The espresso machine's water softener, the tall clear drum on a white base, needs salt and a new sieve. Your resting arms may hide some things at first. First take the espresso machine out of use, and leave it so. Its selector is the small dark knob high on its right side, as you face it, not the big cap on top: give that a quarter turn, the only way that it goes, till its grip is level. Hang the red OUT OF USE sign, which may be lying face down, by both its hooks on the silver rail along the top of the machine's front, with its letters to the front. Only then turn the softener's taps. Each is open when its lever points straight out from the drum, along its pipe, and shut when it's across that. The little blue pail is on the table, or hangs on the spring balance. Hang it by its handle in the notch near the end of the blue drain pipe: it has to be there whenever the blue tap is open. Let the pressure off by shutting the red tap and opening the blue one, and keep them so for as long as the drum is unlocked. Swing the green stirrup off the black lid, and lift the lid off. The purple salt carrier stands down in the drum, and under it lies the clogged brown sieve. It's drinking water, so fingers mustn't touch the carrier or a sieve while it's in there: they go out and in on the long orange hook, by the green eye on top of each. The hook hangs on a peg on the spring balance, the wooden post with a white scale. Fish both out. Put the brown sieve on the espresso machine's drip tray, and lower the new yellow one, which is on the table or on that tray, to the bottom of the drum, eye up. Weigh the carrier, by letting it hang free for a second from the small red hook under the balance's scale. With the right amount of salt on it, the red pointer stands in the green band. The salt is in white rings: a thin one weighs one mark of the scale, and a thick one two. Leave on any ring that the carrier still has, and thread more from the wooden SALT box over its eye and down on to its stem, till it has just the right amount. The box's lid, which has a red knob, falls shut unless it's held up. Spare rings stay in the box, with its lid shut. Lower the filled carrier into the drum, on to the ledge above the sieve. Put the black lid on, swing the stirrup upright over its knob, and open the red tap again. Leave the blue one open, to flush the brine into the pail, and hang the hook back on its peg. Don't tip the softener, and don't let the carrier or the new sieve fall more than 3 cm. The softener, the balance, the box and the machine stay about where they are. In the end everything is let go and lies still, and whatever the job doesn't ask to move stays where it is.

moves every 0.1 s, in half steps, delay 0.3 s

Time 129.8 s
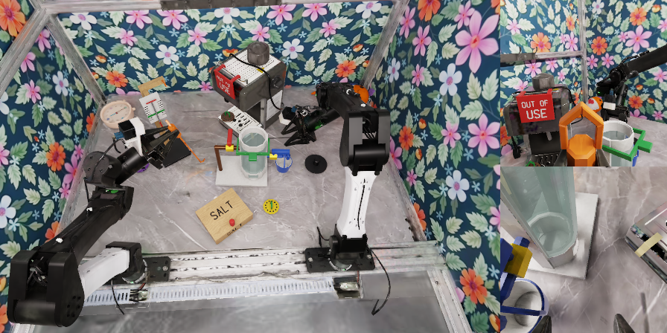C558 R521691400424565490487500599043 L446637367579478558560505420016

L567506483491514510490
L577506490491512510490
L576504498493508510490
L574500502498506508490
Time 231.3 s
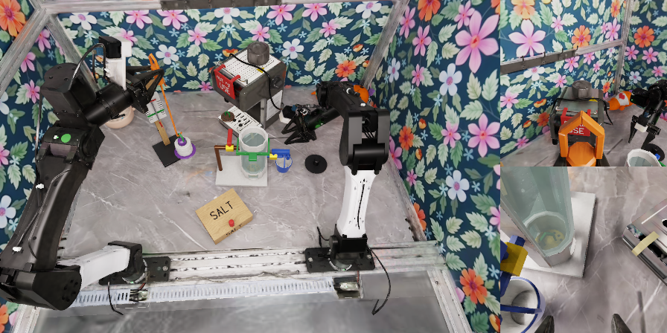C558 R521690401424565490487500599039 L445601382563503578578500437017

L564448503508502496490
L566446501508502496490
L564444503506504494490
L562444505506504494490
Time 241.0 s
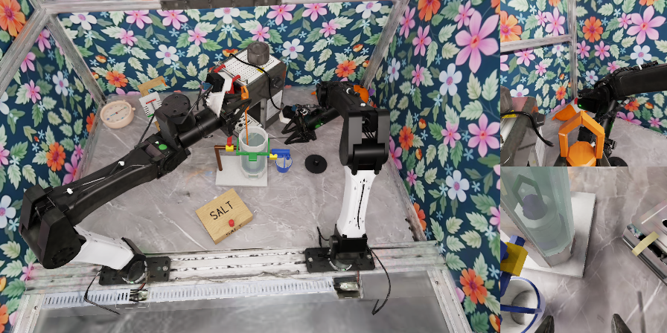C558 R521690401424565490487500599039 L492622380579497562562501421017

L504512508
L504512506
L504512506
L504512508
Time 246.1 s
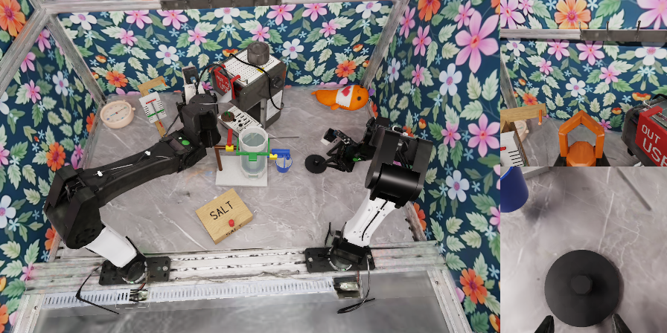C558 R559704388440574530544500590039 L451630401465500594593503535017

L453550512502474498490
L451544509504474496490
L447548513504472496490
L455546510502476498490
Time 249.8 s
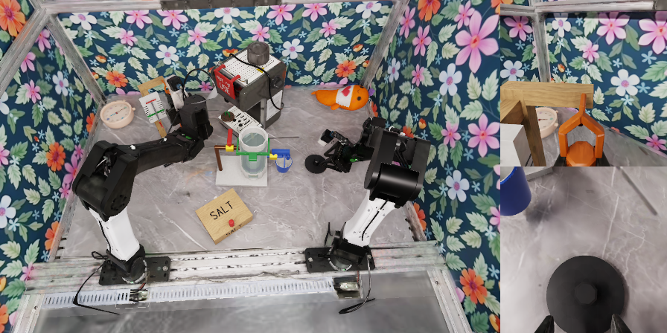C558 R556706389439574529543499590039 L430651415438499578578500562017

R499530520500506498500 L498504502498500502490
R503524516 L498508502496500504490
R505518512 L493508510496500504490
R506518508 L489508517
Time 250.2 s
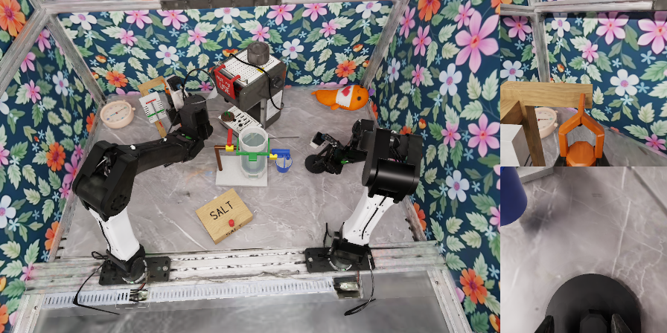C558 R551711390439574528542500591039 L430651415438499579579500562017

R506518504 L485506521
R506520504 L487502521
R504516502 L493498514498502500490
R504508502 L500494506500502500490
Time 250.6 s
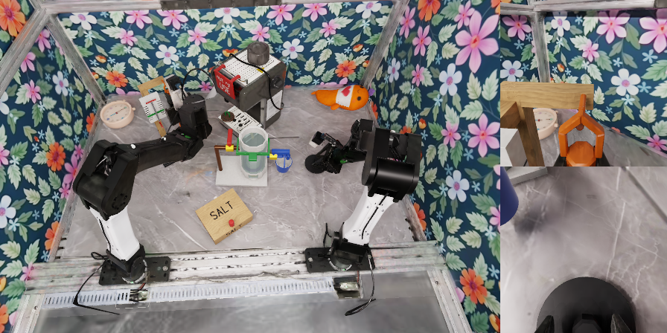C558 R551711391439573530543499590039 L429651417438499578578500562017

R502502502500500498468 L500508500
R500502500500500500468 L500518496496500504490
R500500500500500500484 L498528496
R500500500500500500488 L498538496494500504490
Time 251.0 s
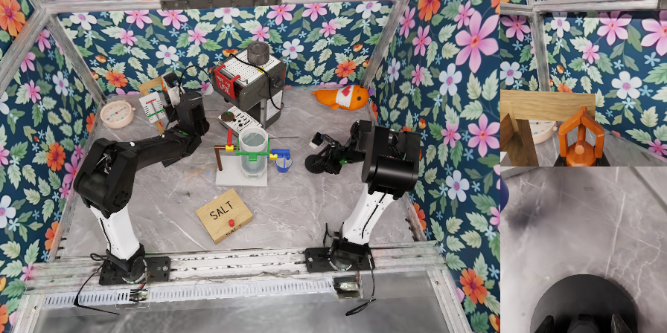C558 R551713392440574529544500590031 L427651419438499579579500562017

R500500500500500500488 L500530498496500504490
R500500500500500500488 L500512498498500502490
L500504498500500500517
L500504498498500502517
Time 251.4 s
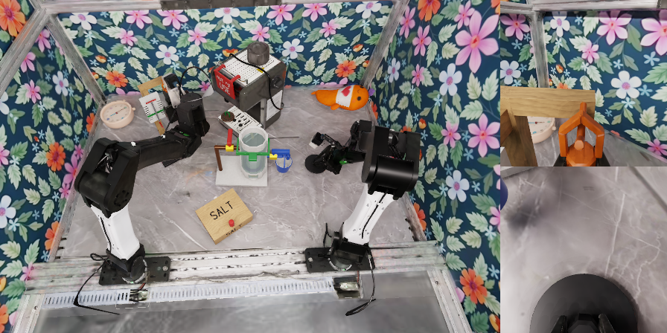C558 R551713392440574529544500590020 L427652419438499579579499562017

L500504498498500502515
L500504498
L500504498
L500504498
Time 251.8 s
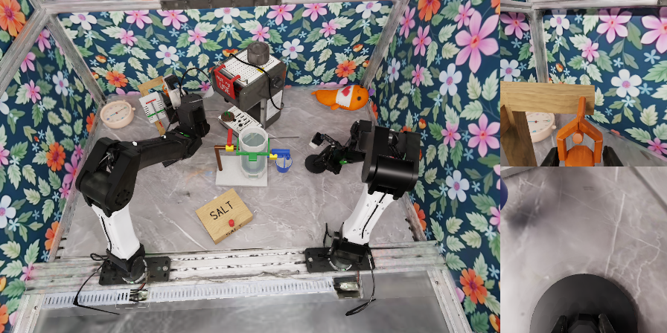C558 R551713392440574529544500590020 L427653419438499579579499562032

L500504498
L500504498
R502490506 L500504498
R501478512504500498490 L500504498
R501450510 L501510490496498502500
R501422510 L501514482494498502500
R496396508506500500490 L510510468494498502500
R492378506508498500490 L518502459
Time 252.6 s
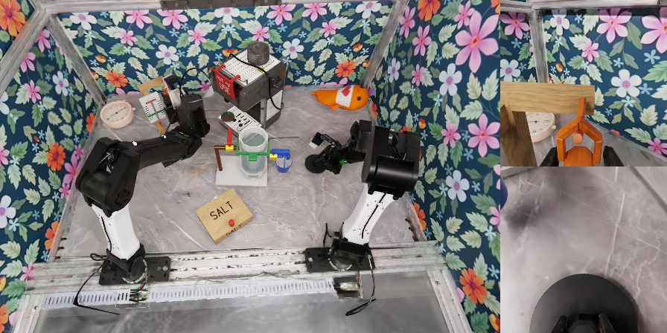C558 R551713392440575529544500590020 L427653419438499579579499562032

R488378497 L527490449
R482384491 L529472441498500492500
R479388485498496502490 L525464437497500486500
R475388483 L524462433493502484500
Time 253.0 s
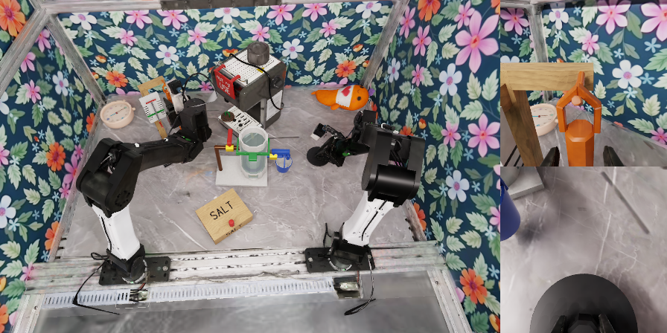C558 R552701394441575531544497590020 L429656416439501579579503561032

R481416485 L513472451495498488500
R479416481500498502490 L512486461489502485500
R475412481 L510498466483506483500
R469394484502496502490 L516502461477512481500
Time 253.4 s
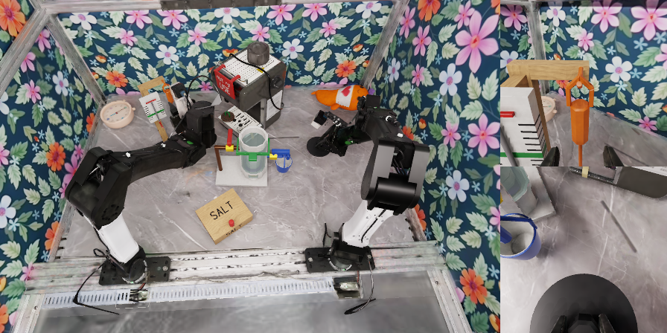C558 R549687393440575530542498591020 L435652408442505581581500558032

R459384484504496502490 L516496457475514477506
R455388482504496502490 L514498455473514477506
R449396475502496502490 L510502454471514476500
R445402473 L508508456469514476500
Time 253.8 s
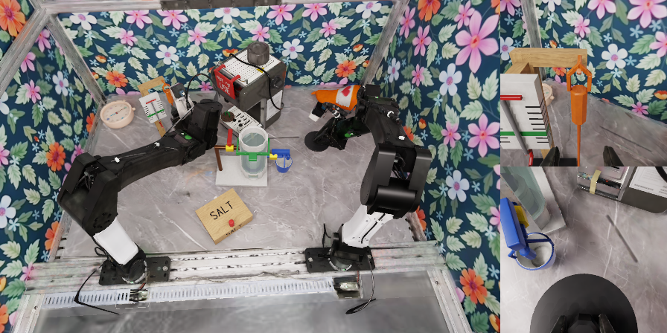C558 R545677392440575527540499591020 L438653404446516582583498555033

R441404473502498502490 L508506456467514476500
R441406475502498502490 L508502458469512476500
R435414477502498502490 L506500460469512476505
R429424480500498502490 L502500460469512476505
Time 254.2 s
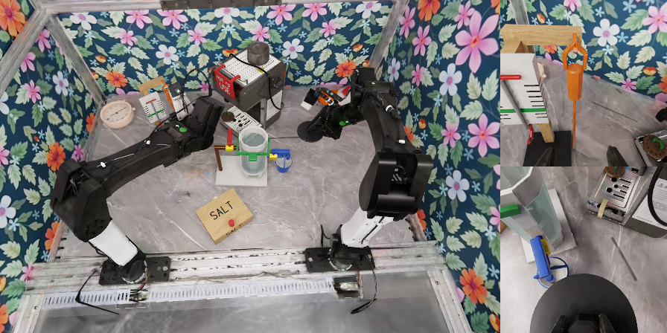C558 R538666391439575525537499593020 L440653400453531583586496550037

R431436482 L498498464471510476500
R429446488502502502490 L498496466473510477500
R428456496504502502490 L498494468475508477500
R422460502506502504490 L502494466475510477500
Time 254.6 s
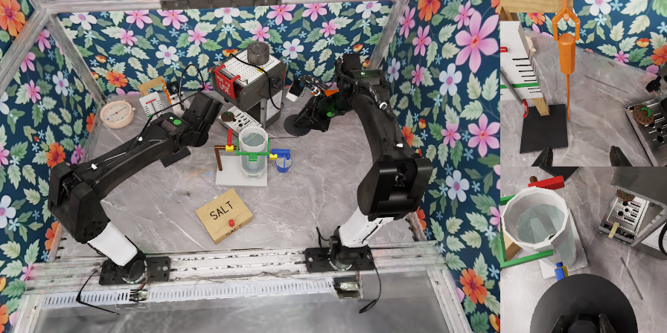C558 R525654388437575522533500595020 L444655396465551579590493544042

R445462511510504505490 L501490472481506483500
R445476511508506504490 L501492474479508483500
R439490509506506502490 L503496474477510483500
R422498502506502502490 L505504476473512483500
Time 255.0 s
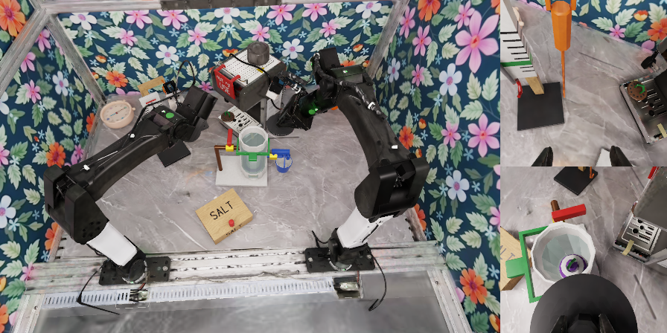C558 R512650385437575518530502596020 L445657393476564573591489540042

R442498505506502502490 L503504478479508489500
R451510509506504504490 L507504476475512485506
R457516512506506504490 L511506475471514482506
R461512510508504504490 L507506478473512485500
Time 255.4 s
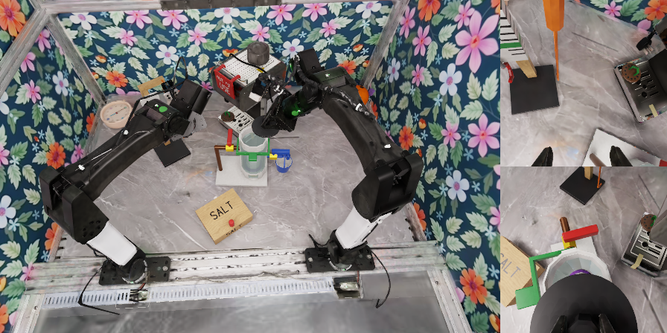C558 R501651383437576517528502596020 L446658391485573567592484537042

R471508513510502505490 L511508475469516482500
R487508519512504505490 L516514471463520478500
R495504518510504505490 L520510471461520474505
R495492514510502505490 L524508471462522470505
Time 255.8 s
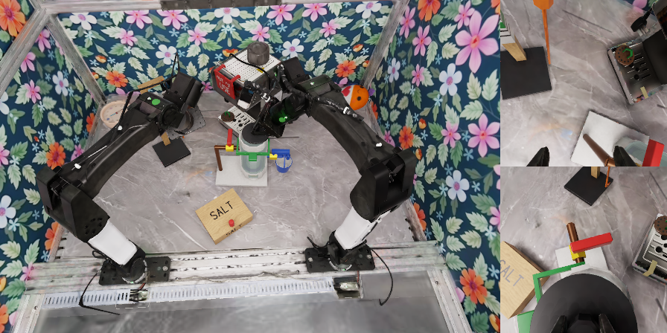C558 R495656382438577516529504596020 L448658390496581559592479534047

R493478514512500507490 L526508467460522470500
R493476514512500507490 L526510465461522472500
R495478512512500507490 L520508467467520478500
R495478510510500507490 L518508465469520478500
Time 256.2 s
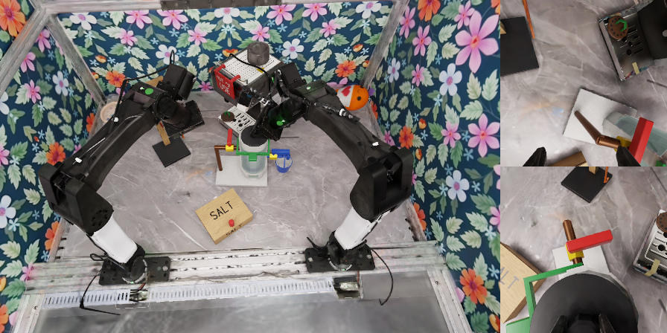C558 R494660383438577516530504595020 L451659388513588545591471531051

R498480508510500505490 L518504467469518478500
R498484504506500504490 L516502471471516480500
R500486502 L514502471473516483505
R502486500 L512502471475514485505
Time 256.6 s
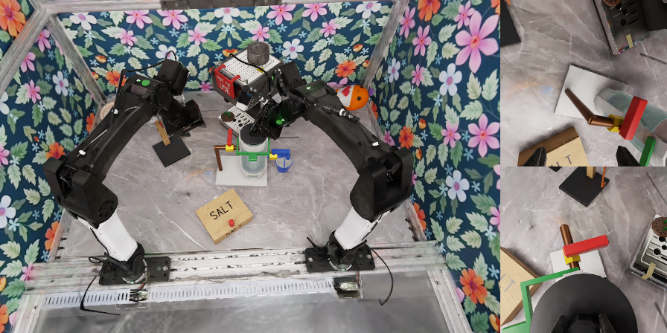C558 R494659384437576518530502595020 L453661386527591530589464529051

R502488498 L507498474483510489500
R502490498 L503496478488506493500
R500492498 L501494482492504498500
R500496500 L499496486494502500500
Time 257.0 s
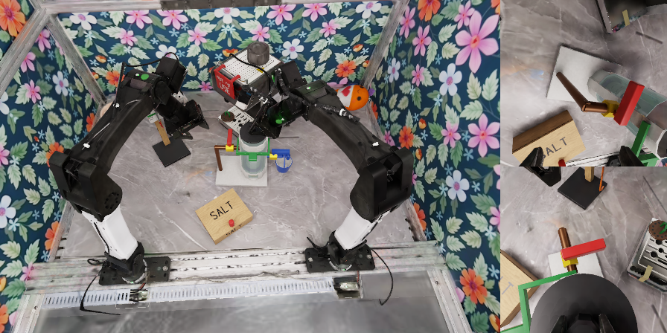C558 R494658385437575519530501595020 L455662384537591518587459527055

L497496488
L497496488
L497496490
L496496494
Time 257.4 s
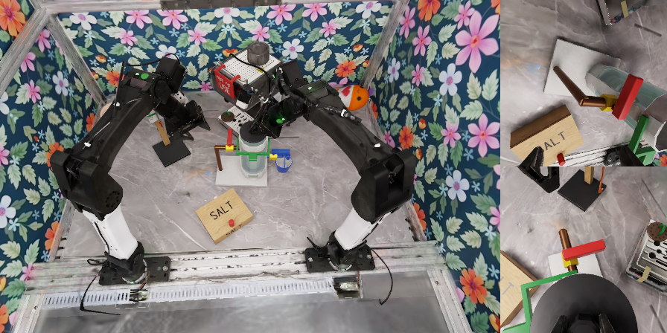C558 R494657384437575520530500595020 L456662383539591515587458527055

L498498496
hold
hold
hold
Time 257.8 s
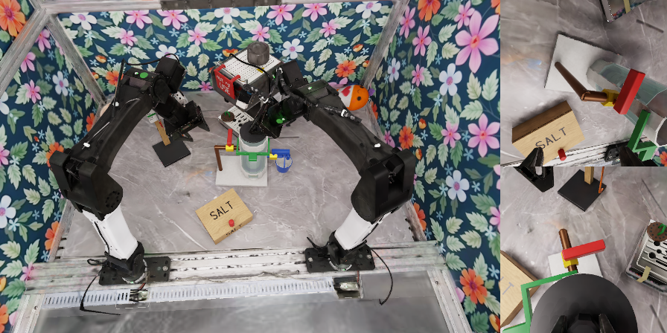C558 R494657384436575520530500595020 L456661382539591514587459527055

hold
hold
hold
hold
hold
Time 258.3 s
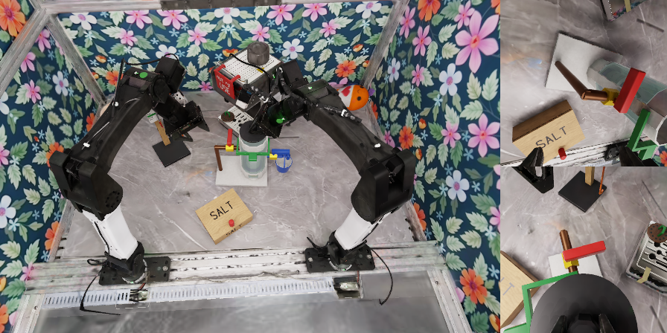C558 R493657384436574520530500595020 L456661382539591513587459527055

hold
R500504502
R500510500
R498516500
R498522500
R500528500
R500530500
R500530500
R500526500
R502524500
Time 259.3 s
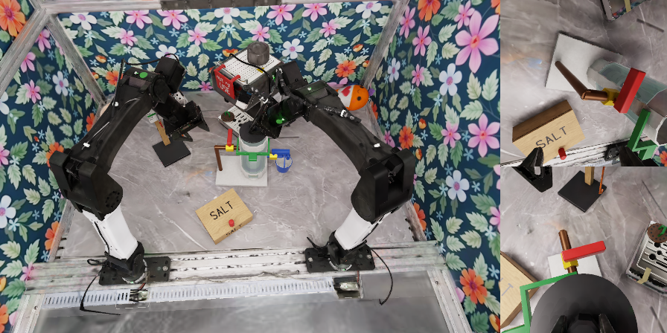C558 R493658385436574520530500595020 L456661382539591513587459527055

R502516498
R502510498
R502506498
R502508496
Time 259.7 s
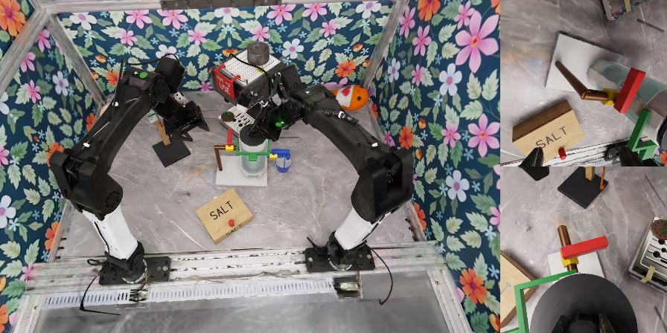C558 R493661385436575519530501595020 L456661382539591513587459527055

R502508496
R502506496
hold
hold
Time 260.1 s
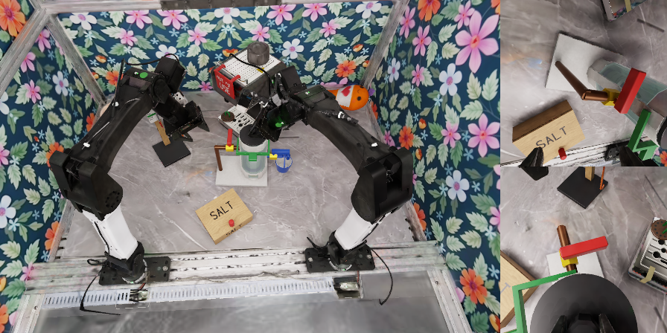C558 R493662385436575519530501595020 L456661382539591513587459527055

hold
hold
R502502498500500498524
R502502498500500498524
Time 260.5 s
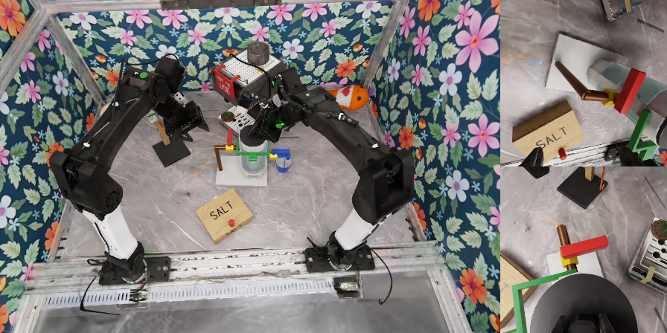C558 R493662384436574520530500595020 L456661382539591513587459527055

R502502498500500498517
hold
hold
hold
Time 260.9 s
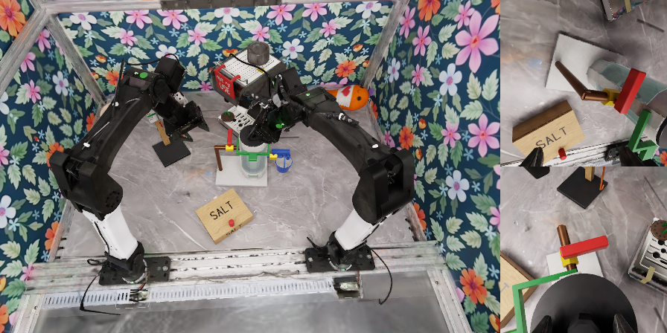C558 R493662384436574520530500595043 L456661382539591513587459527055

R520476493500500500500
R541448486500498502500
R552454461500492506500
R555466443502486508500
R550492422497480510500
R543516414495476510500
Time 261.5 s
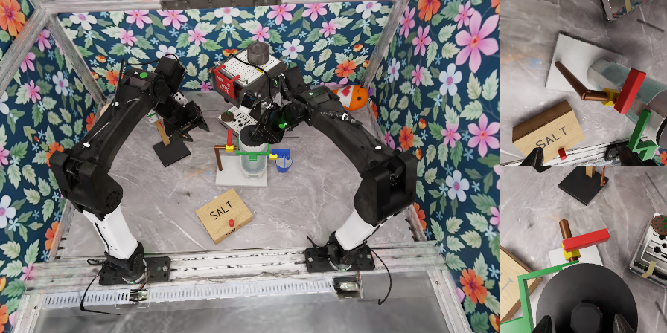C558 R497660383436575520531501595043 L456661382539591513587459527055

R536526416495474512500
R528524425497476512500
R513516441503472516488
R502516452509470520488
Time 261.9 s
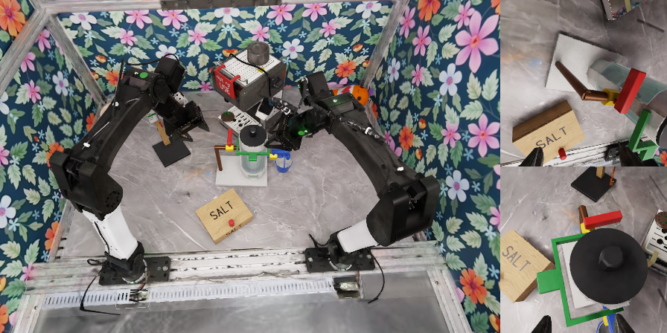C558 R506657373432571517526501597043 L456661382539591513587459527055

R492526464505468520476
R483530475503468520482
R467534480505468520477
R457544482503470520485
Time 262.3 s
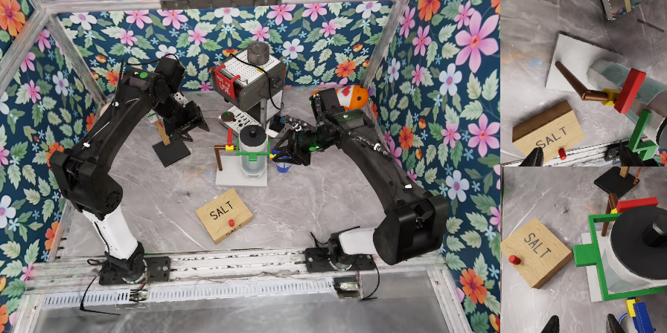C558 R510662363427567510515502599027 L456661382539591513587459527055

R448556493501484514500
R439558509502496508500
R436538529502512506500
R439520547502524504500
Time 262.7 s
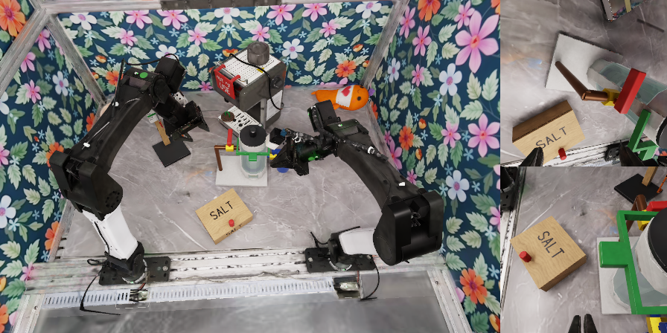C558 R507669359421562501503502600000 L456661382539591513587459527055

R449506555502528502500
R457504554502528500500
R474502539502522500500
R487496525502514500500
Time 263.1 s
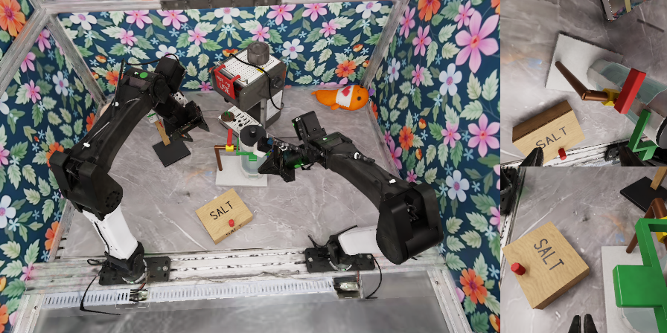C558 R499675359420560501503502600000 L456661382539591513587459527055

R491492526506510502500
R491490522508506502500
R493484520508502504500
R493476520508500504500
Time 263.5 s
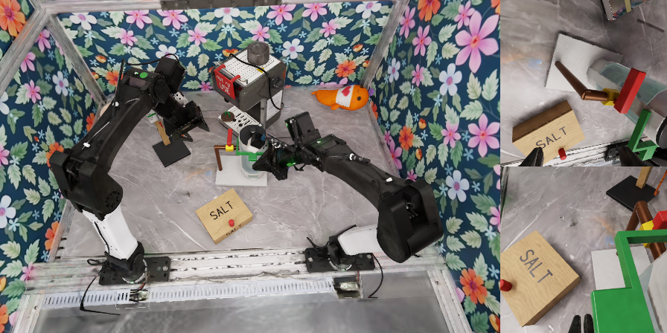C558 R495676363421560508513503599000 L456661382539591513587459527055

R493460518508498506500
R491442518508498506500
R491434520506498506500
R489434523506498504500
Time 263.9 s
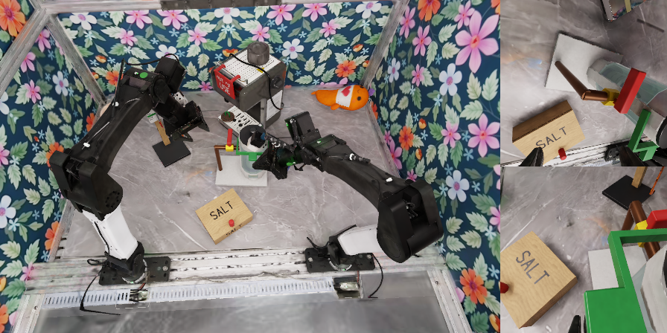C558 R495675363421560510514503599000 L456661382539591513587459527055

R491436524504496504500
R491440524504496504500
R491444526502494504500
R491446528502494504500
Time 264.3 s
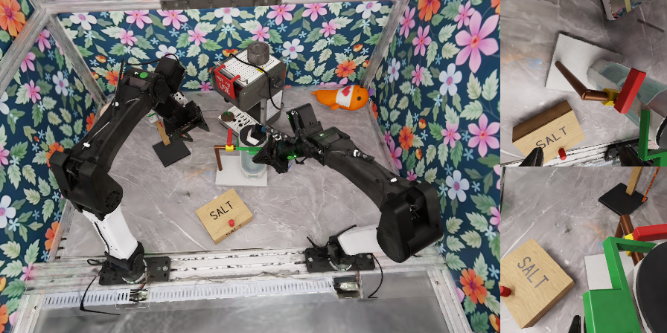C558 R495668365421560511516502599000 L456661382539591513587459527055

R492448534502494504500
R492450536502494504500
R496460540502494504500
R500470544
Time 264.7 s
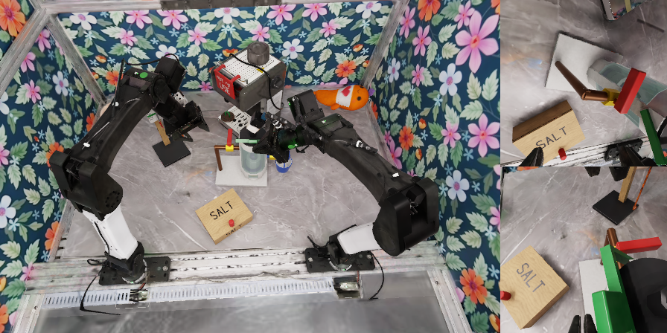C558 R495662368421560512516502599000 L456661382539591513587459527055

R500480542
R500486538
R500488534
R499492526
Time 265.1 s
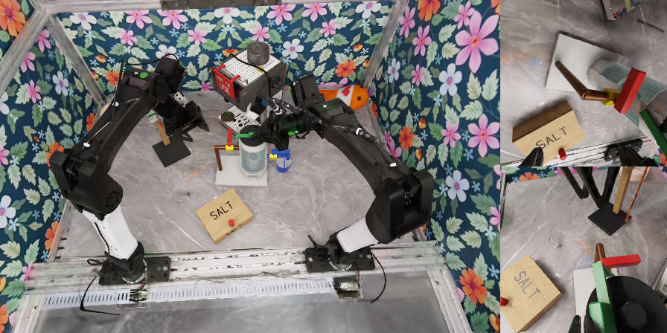C558 R495654374419558511514502599000 L456661382539591513587459527055

R499492526
R499492526
R498492530
R499494528
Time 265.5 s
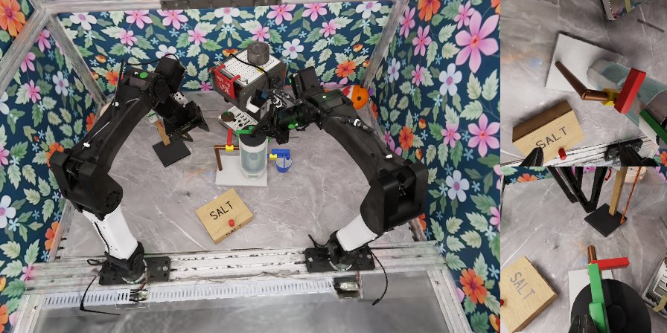C558 R495653378420558510514502599000 L456661382539591513587459527055

R499498520504500500500
R497500514
R497500512
R497500512
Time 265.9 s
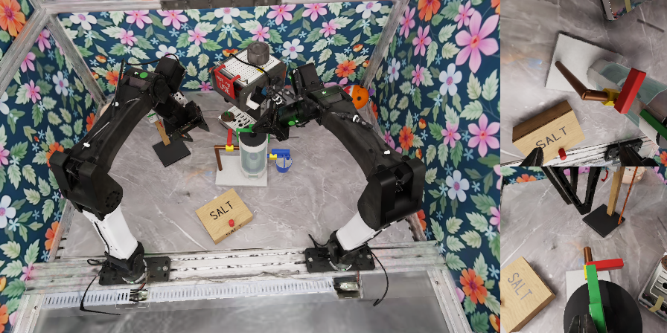C558 R495652380420559510514502599000 L456661382539591513587459527055

R497500512
R497500512
R497500512
R497500512
R497500512
R497502510
R500502508
R500500506
R500498504
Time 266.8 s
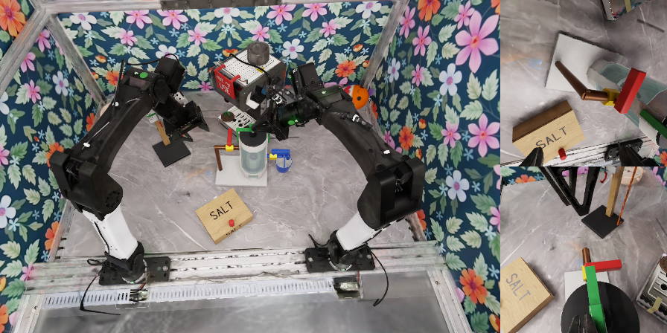C558 R495652380419558511514501599000 L456661382539591513587459527055

hold
hold
hold
hold
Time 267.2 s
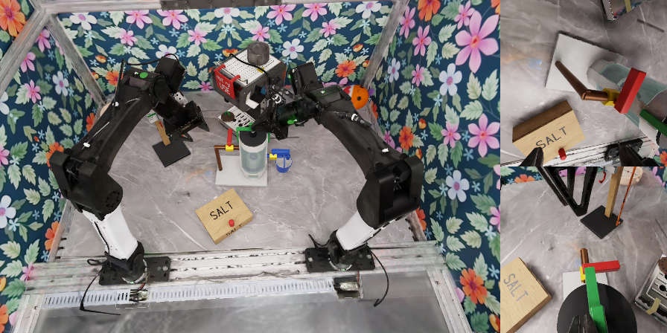C558 R494652381419558511514501599000 L456661382539591513587459527055

hold
R503500482500502498514 L523506519502510496508
R504502464500502498507 L546510536506518492508
R506502462 L550510539506520492500
R518490469500502500511 L562518547507524490512
R524478469498498502515 L572518548507528488512
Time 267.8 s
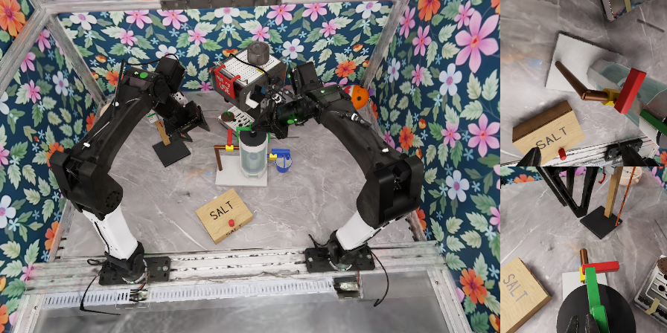C558 R494652381420558511514500599005 L456662383539591513587459527061

R530474468498496504508 L577518552507530486506
R538470464496496504516 L574538538503522490500
R540464460498494506516 L569558520498514496500
R528468459498494506509 L552548505498508500500
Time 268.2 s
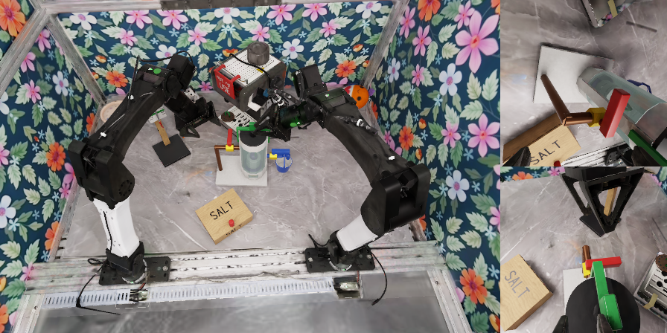C558 R497651379420559513515498599018 L463665390543590511588456519074

R528470455496492506517 L540544502498506496500
R530472454494492506516 L524542505500504494500
R538468454494494506524 L518544507
R543466452496494506516 L518538507500502494500
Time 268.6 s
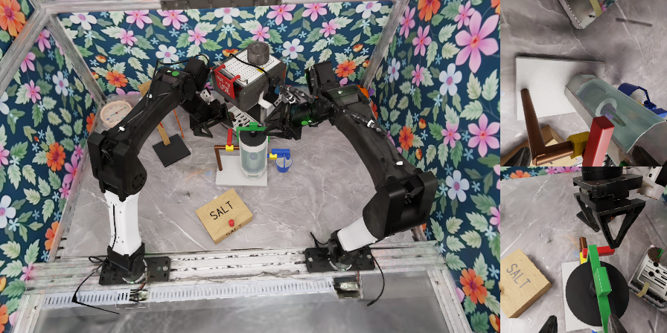C558 R503648378421559515517497599038 L471671393545589509588454513074

R539474450494492504524 L518516507502502494500
R537482452492492502516 L516504507502502494500
R528486453490492503516 L514500503
R522486455490492505509 L512500501
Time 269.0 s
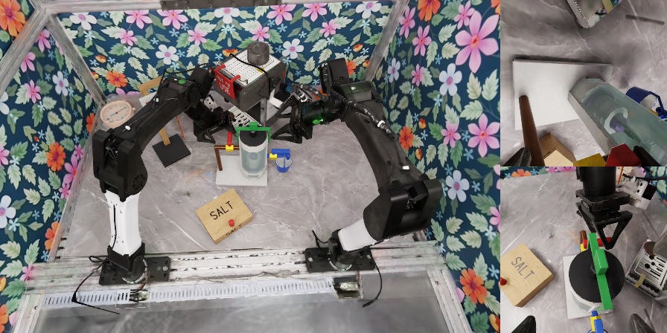C558 R510644376421559516518496598070 L472679394545589507588455513074

R510488460492492506505 L510500499
R500490464492492508500 L510500499
R494492468492494508500 L506500494496504496500
R493492472492494508500 L500502492494504496500
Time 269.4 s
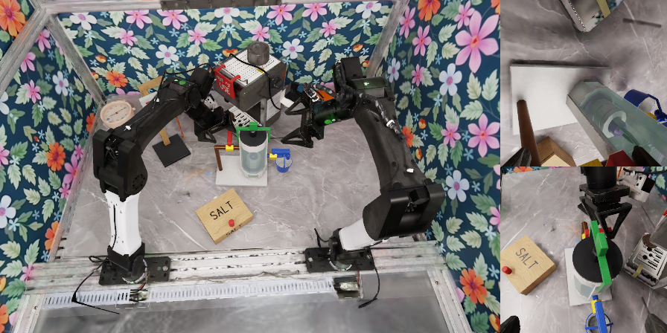C558 R516643374422561516517496598089 L472679394545589508588454513074

R493492474492496508500 L488502495496504496500
R493492476492496508500 L478504497
R495492480494498508500 L468504496
R497492484496498506500 L462500498
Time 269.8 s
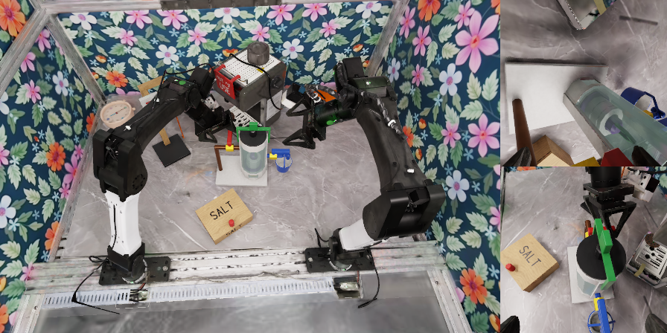C558 R516642373422561514516497599089 L473679394547588507587452513074

R499496490 L458498496
R498500494 L450496493
L446496491502500506500
R500506502 L446494489502500506500
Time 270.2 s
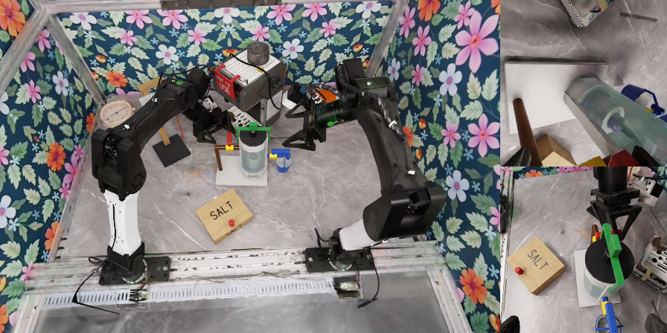C558 R516641370420559512514500599089 L472680394550586505585449512074

R502506502 L448494491504500506500
R500506502 L448492493508500506500
R500504502 L449494487508500506500
R500504502 L449494481506500508500
